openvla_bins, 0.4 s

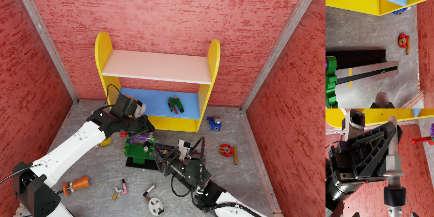R -26 157 648, -74 -51 45, -9 73 68, 50. L -46 90 732, 65 24 72, 75 -37 -55, 12. Camera 882, 3 -66 -75

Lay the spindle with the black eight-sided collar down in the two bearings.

124 133 132 126 129 125 136 128 128 128 128 128 128 0
